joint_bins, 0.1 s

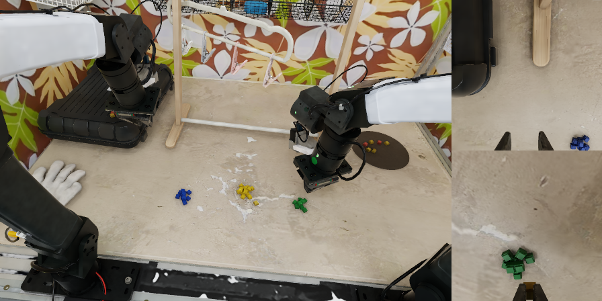R joints 38 90 58 -52 1 13, 224 -133 56, 6 5 -100, 42 -91 -2, 7. L joints -9 83 67 -56 -1 -6, 310 260 137, 30 -2 -95, -4 -100 1, 24. Camera -162 38 539, 70 4 -71, 9 -100 3

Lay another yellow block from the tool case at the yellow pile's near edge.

135 135 135 128 129 133 6 135 133 134 126 127 127 67
